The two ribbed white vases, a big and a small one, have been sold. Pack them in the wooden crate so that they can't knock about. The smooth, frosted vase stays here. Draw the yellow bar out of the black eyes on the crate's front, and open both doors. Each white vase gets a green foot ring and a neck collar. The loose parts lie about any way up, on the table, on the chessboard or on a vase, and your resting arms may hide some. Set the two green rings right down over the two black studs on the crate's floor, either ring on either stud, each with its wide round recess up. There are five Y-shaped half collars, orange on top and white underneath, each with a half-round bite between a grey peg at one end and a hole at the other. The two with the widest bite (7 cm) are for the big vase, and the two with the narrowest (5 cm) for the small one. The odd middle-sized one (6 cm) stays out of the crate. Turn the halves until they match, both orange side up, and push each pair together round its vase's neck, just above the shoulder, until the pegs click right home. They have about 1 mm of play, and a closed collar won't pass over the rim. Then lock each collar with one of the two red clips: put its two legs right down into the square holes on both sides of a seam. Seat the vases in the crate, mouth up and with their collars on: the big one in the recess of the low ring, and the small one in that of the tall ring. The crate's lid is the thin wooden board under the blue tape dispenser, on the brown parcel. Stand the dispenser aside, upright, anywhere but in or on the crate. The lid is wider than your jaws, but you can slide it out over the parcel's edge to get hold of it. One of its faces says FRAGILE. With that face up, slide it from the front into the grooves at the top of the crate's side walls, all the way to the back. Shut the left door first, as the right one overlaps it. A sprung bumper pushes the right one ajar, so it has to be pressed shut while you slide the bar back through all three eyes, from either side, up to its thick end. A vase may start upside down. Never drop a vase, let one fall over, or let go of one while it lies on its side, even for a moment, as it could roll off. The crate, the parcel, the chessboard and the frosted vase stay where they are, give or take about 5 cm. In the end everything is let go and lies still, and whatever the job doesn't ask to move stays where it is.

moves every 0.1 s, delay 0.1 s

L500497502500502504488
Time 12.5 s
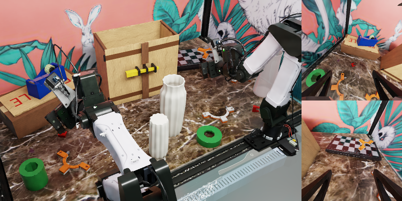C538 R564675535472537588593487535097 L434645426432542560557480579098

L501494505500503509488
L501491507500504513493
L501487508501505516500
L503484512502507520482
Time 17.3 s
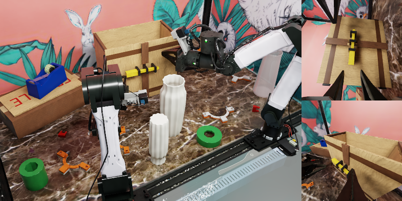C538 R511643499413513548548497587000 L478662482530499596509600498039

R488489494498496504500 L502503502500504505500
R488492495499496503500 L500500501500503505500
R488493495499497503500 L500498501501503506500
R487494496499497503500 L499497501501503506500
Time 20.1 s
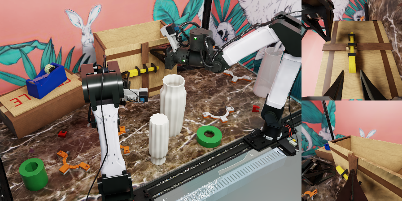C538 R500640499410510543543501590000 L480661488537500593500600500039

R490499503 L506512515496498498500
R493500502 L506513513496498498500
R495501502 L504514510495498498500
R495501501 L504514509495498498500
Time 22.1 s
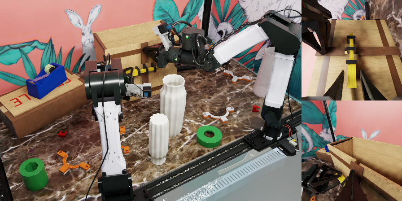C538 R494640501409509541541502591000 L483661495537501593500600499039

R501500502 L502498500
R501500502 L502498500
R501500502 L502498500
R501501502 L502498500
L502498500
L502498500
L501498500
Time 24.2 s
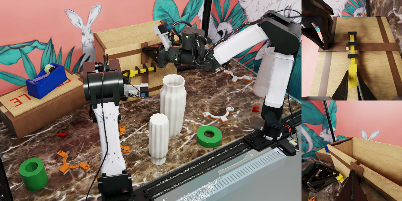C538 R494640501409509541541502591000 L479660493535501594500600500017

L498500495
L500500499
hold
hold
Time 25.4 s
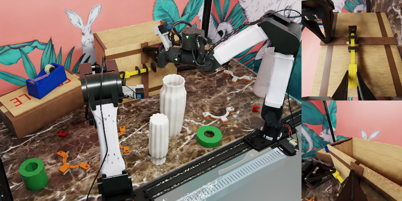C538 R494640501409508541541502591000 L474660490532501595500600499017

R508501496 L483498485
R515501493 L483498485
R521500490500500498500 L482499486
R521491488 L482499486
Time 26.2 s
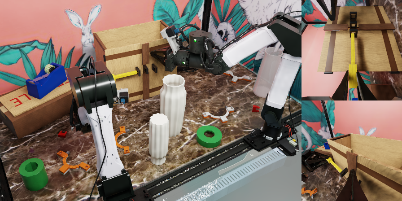C538 R501643499411512544544502590000 L462659484534500594500600500017

R507492493 L490503495
R505491493501497501500 L493504496
R501489495501497502500 L496504498
R497488497501497503500 L497505500498498498490
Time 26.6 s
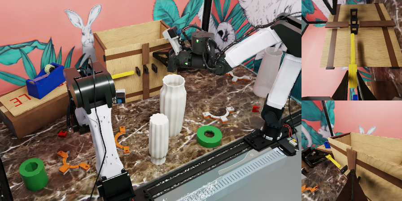C538 R503643498411513544544502590000 L460659483534499594499600501017

R495486497502497503500 L497505501497498498490
R494485497502497504500 L497506502497498498490
R494485497502497504500 L497506502497498499490
R495485498502497504500 L497506502497498499490
R495485498502497503500 L497506502497498499490
R495486497502497503500 L497506502497498499490
R494486497502497503500 L497506502497498499490
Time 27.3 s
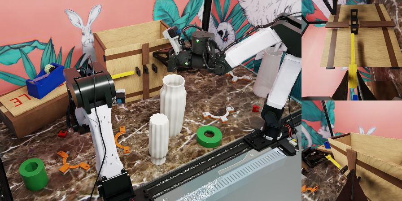C538 R503643498411512544544502590000 L460659483534499594500600501017

R494486497502497503500 L497505501498498499490
R495486498502497503500 L498504501
R495486498502497503500 L498502501
R495486498502497503500 L498502501
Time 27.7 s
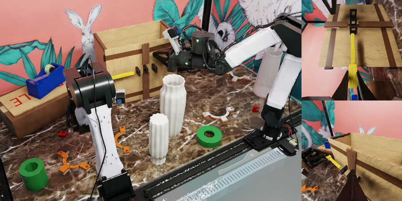C538 R503643498411512544544502590000 L460659483534500594500600500017

R494486497502497503500 L498502501
R494486497502497503500 L498502501
R495487497501497503500 L498502501
R496490498501497502500 L498502501
R496490498501498502500 L499502500
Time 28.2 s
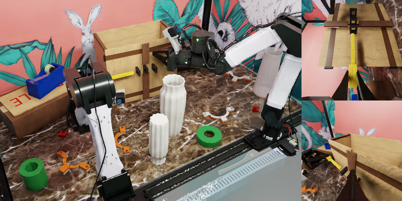C538 R503642498411511544544502590000 L460659483533500594500600500017

R496490497501497502500 L499502500
R496490497501497502500 L500502500
R496491497501498502500 L500502500
R496491496501497502500 L500502500
R496490497501497502500 L500502500
R496491498501498502500 L500502500
R496491497501498502500 L500502500
R496490497501497502500 L500502500
R496490498501498502500
R496491498501498502500
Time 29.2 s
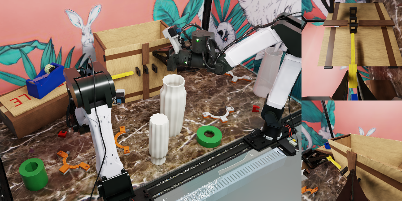C538 R503642498411511544544502590000 L459660483532500595500600499017

R496491497501498502500
R496491498501497502500
R496491498501497502500
R501488499498501498500 L494494491501495495490
R504485500495505494500 L488487483502490490490
R506472502493507492500 L483484473502486485490
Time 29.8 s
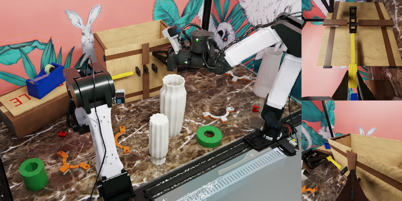C538 R503642498411513544545502589000 L459661483531501595503600498017

R507459503492508492500 L480477468504484484490
R505468507492508491500 L482473471506485486490
R505485511491508488500 L484476476506487487490
R505504513489507485500 L486481479505488488490
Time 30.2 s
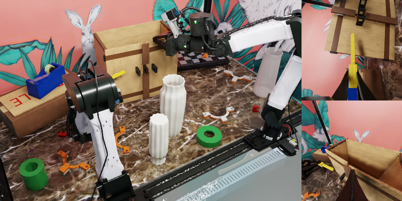C538 R503629502416519551553504585000 L454658474517498599518598499017

R505510516489507484500 L486484479504489489490
R503509518489507486500 L486486479503489489490
R504507521490507487500 L486488480503489489490
R505504520491507488500 L487492481502489488490
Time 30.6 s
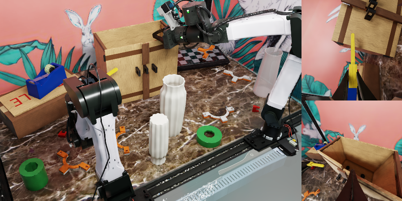C538 R503628507423533555559504580000 L450656469506496600529596502017

R505502519491506489500 L487495481501489487490
R505502526489509487500 L483494478501486485490
R505503534487511485500 L478492474502483482490
R506507536486512482500 L475494472502480480490
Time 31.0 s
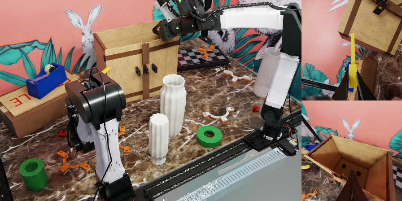C538 R503626515432544558566504575000 L446655464494496600540591506017

R509513532484513481500 L473497472502479478490
R511517520484511480500 L473501473501479478490
R512519510483510479500 L472504474501478477490
R510513502486507484500 L472507474501478477490
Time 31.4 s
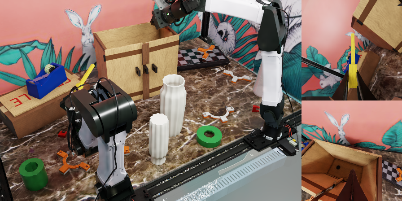C538 R501625527446559560576502565000 L438653457474497596554582517017

R507506498490505489500 L472510474501478477490
R509507495493503492500 L471507474502478478490
R508506495495501495500 L470503476503478478490
R507506496496501496500 L472503476504478479490
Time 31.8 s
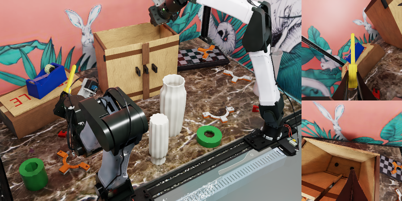C538 R502626529455568558579500562000 L430653451455503589565570531017

R504505497497500497500 L472503477504479479490
R502503497 L472504477504479480490
R502502498 L473505476505478480490
R501501498 L475507477505479480490
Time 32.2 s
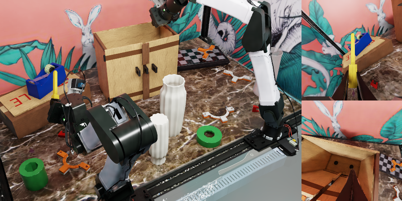C538 R503627528457570557579499561000 L423655444439512578570555545017

R501501498 L479508478504481482490
L482505481504484486490
L487503485504487489490
L489502488504490492490
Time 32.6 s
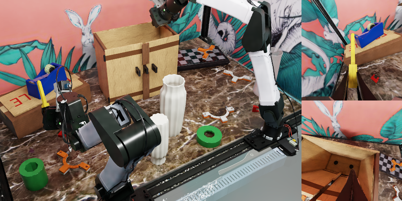C538 R503627528457570557579499561000 L417660439429524567569542558017

L491499491503491494490
L492495494503494497490
L493495495503494497490
L493496495503495497490
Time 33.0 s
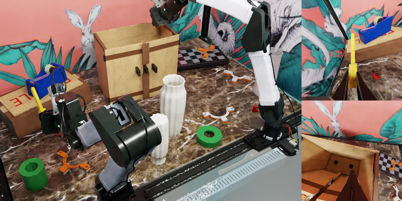C538 R503627528457571556579499561000 L415663436427529561568537563017

L493498494503494497490
L492499494502494496490
L494497496502495498490
L495494498502497500490
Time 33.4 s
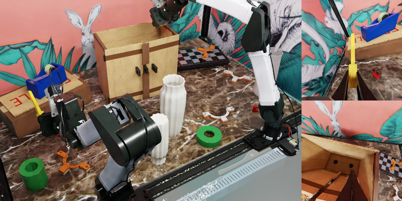C538 R503627528458571556579499561000 L414664435426533558567533566017

L496492499503498501490
L497492499503498501490
L497491499503498502490
L497491500502499502490
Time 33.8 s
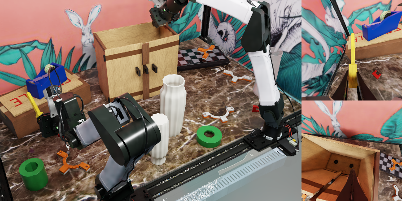C538 R503627528457571556579499561000 L414665434425534557566532567017

L497491500502499502490
L497491500502499502490
L497490500502499502490
L497490500503499502490
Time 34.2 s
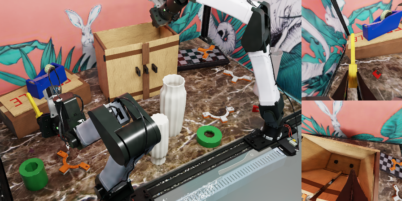C538 R503627528457571556579499561000 L414665434425534557566532568017

L497490500503499502490
L497490500503499503490
L497490500503499503490
L497490500503499503490
L491496495503493497490
L486503489504487491490
L482509484504482486490
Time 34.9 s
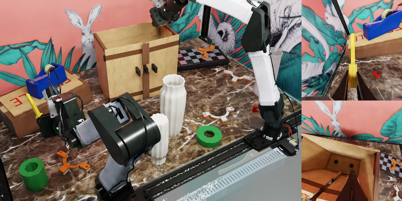C538 R503627528457571556579499561000 L413666434425536555565531569017

L482514481504480484490
L484519481504479482490
L486521482504479482490
L488523484504478481490
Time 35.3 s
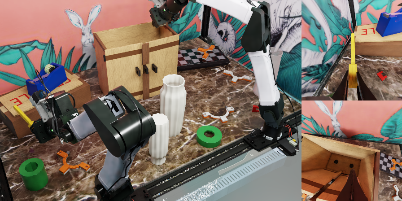C538 R503627528457571556579499561000 L408671430423548542556519581017

L489523486504478481490
L492524490503478481490
L494525492503478481490
L494522502504480484490
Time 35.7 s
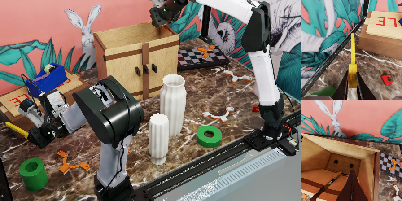C538 R503627528457571556579499561000 L405679427427563528541507591017

L494518510504482486490
L498524508503487490490
L502531504502491494490
L505529497500494497490
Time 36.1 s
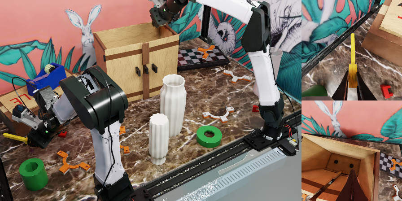C538 R503627528457571556579499561000 L402687430434573519527500596017

L504522496500496499490
L501510499501498502490
L498505501502498503490
L498505500501499503490
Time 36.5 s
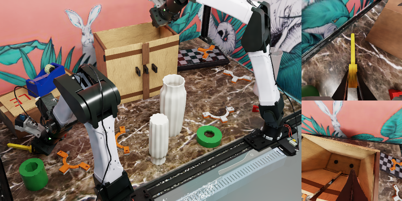C538 R503627528457571556579499561000 L404695429437576516524499597017

L500507499
L501506498
L502505497
L504506495498499500518
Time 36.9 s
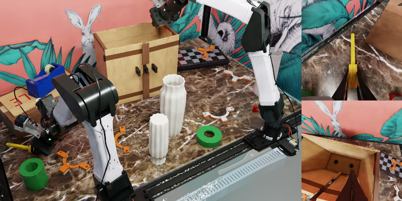C538 R503627528457571556579499561000 L403696430435574517523498597017

L506507493497499499518
L510500491497500499514
L513492489496500498500
L513492489496500499500
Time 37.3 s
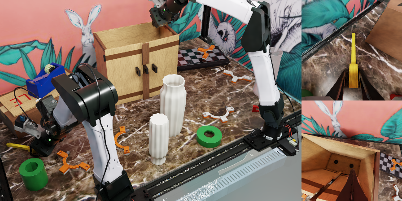C538 R503627528457571556579499561000 L403696430436575517523498597034

L511486492
L510486494
L509485495498500501500
L507484497
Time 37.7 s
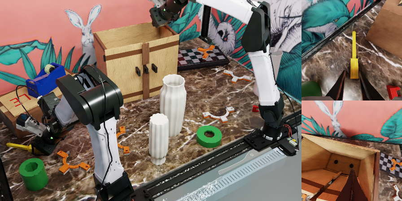C538 R503627528457571556579499561000 L406693429437576516524500597034

L504485498
L503486498500500502500
L502485498
L502482500502500503500
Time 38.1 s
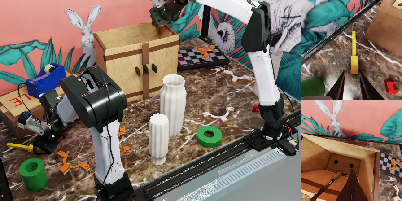C538 R503627528457571556579499561000 L407692428437576515524500597034

L502481500502501504500
L501484501502501503500
L501488500
L501492500
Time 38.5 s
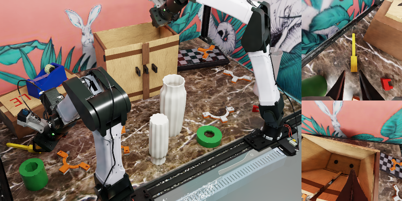C538 R503627528457571556579499561000 L408688428436575517524499597034

L501492500
L501492501
L501492501
L500492501
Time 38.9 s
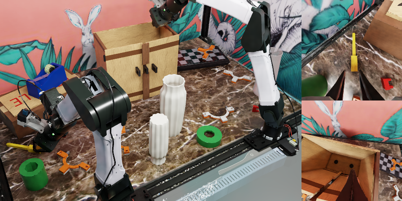C538 R503627528457571556579499561000 L408689428436575516524499597034

L500491501
L500492501
L500491501
L501491501
L500492501
L500491501
L500491501
R500499499 L507484501500504500494
R501498497 L513477500499507498494
R500499498 L515465509499511499483
R501500499 L515458518499514500487
L514466519499513499493
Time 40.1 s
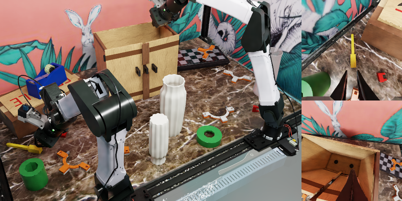C538 R503627528457571556579499561000 L410682429438576519528499596019

L515471521498513499484
L516474523498514498484
L517471529498515499500
L516469533499516499500
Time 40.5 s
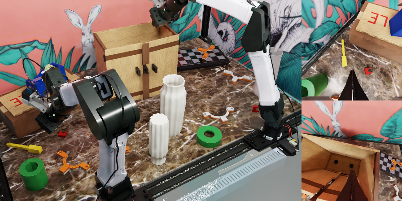C538 R503627528457571556579499561000 L413672437441576527540498592000

L517472534499516499500
L518477533498516499500
L516486522497512499500
L517485522498512499500
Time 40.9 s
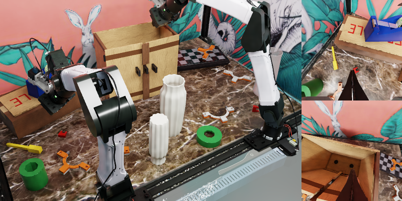C538 R503627528457571556579499561000 L416662449445575537552497585000

L518481524498513500500
L520475531499515500500
L517479526500513501500
L518480524500513501500
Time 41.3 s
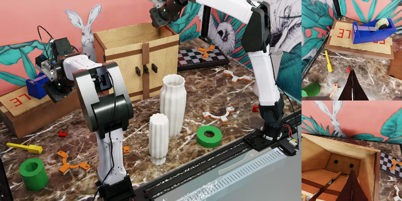C538 R503628528458571556579499561000 L420656457449575543561497579000

L520482524499513500500
L523478531499515500500
L520480525500513501500
L521481523500513501500
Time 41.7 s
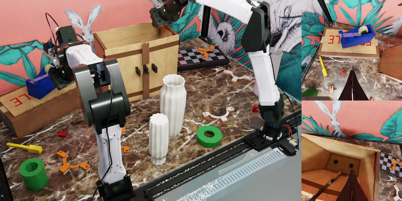C538 R503628528458571556579499561000 L425650466454574549570496572000

L524483523500514501500
L527478530500516501500
L523482524501514501500
L524481523501514502500
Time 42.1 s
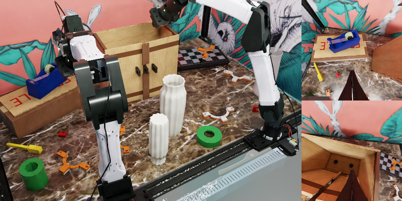C538 R503628528458571556579499561000 L431644475459572556578496563000

L526482523500515502500
L531479529501517502500
L526482523501514502500
L527484521501514502500
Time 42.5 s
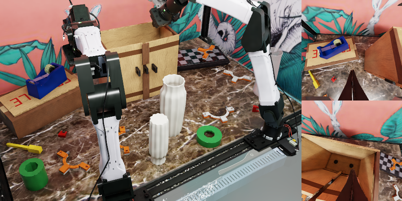C538 R503627528458571556579499561000 L439637484467570563586496550000

L528484522501515502500
L533481528501518502500
L529484522501515502500
L530485521502516502500
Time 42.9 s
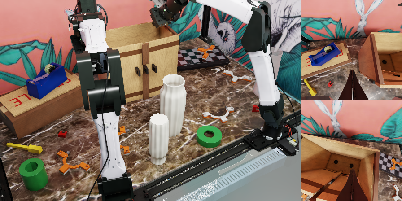C538 R503627528457571556579499561000 L445632491472569567591497541000

L532486521502516503500
L536484527503518503500
L531486523502516503500
L531489524502516502500
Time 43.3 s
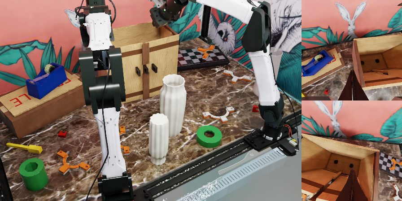C538 R503627528457571556579499561000 L455628500482566573597498526000

L531492526503516503500
L533492529503517503500
L530495523503515502500
L522497522503512502500
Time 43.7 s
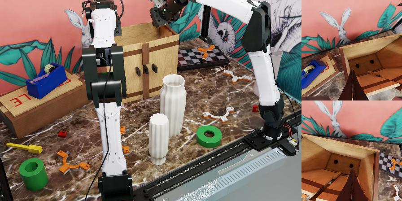C538 R503627528457571556579499561000 L463626508490564576599499513000

L515499519503509501500
L512498520503507501500
L511499519503506501500
L511497516503506501500
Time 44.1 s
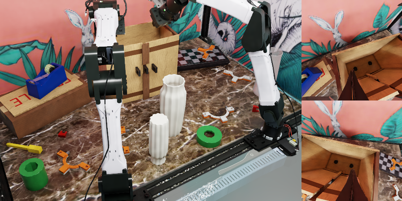C538 R503627528457571556579499561000 L464628513493564577600500509000

L511496513503506501500
L509495509503505501500
L509495509503504500500
L508495510503504500500
